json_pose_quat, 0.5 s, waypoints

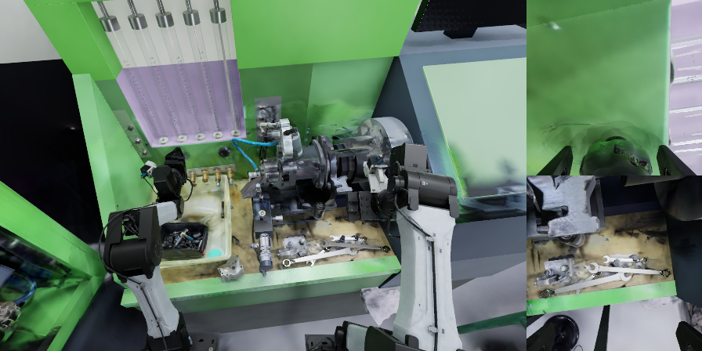R 276 -279 306, 44 -1 -90, 0 -100 0, 95. L 573 320 215, 99 11 -2, 4 -18 98, 67. Camera -60 -31 830, 66 4 -75, 2 -100 -3
{"right": {"position": [0.276, -0.279, 0.306], "rotation": [0.002, 0.975, -0.001, 0.223], "gripper": 0.095}, "left": {"position": [0.573, 0.320, 0.215], "rotation": [0.418, 0.521, 0.487, 0.563], "gripper": 0.067}}

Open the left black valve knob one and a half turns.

{"left": {"position": [0.572, 0.319, 0.216], "rotation": [0.004, 0.706, 0.092, 0.702]}}
